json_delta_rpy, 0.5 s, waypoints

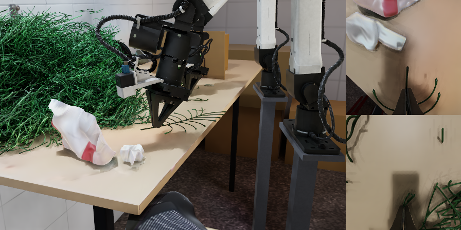R 279 -182 67, 12 16 -98, 81 -58 0, 2. L 335 264 101, 25 16 -95, 55 -84 0, 3. Camera 247 984 337, 7 -95 -29, -100 -7 0

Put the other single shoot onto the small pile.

{"right": {"position": {"x": 15.4, "y": -24.2, "z": 71.9}, "rotation": {"roll": -0.1, "pitch": 0.7, "yaw": 8.9}, "grip": 0.00}, "left": {"position": {"x": -15.8, "y": -97.9, "z": 37.6}, "rotation": {"roll": 0.3, "pitch": -0.1, "yaw": 8.0}, "grip": 0.00}}
